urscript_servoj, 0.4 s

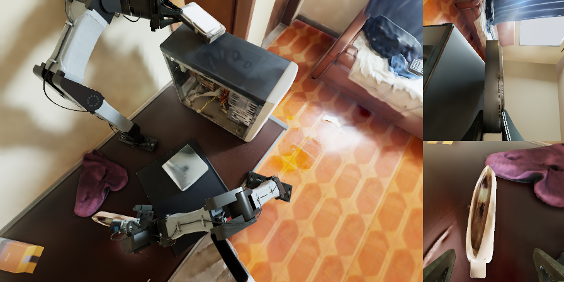R joints 128 133 96 -1 21 15, -331 169 69, -17 79 -59, 98 22 1, 91. L joints -7 88 107 -48 49 -66, 369 177 432, 48 -82 -33, 15 -29 94, 21. Camera -116 -115 767, 30 12 -95, 33 -94 -2
servoj([2.2345, 2.3293, 1.6690, -0.0166, 0.3602, 0.2678]) # right
rq_move(3) # right
servoj([-0.1197, 1.5438, 1.8605, -0.8355, 0.8533, -1.1506]) # left
rq_move(197) # left

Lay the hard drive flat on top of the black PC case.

servoj([2.2506, 2.3385, 1.6742, 0.0096, 0.3941, 0.2796]) # right
rq_move(0) # right
servoj([-0.1123, 1.5469, 1.8446, -0.8509, 0.9456, -1.1271]) # left
rq_move(255) # left
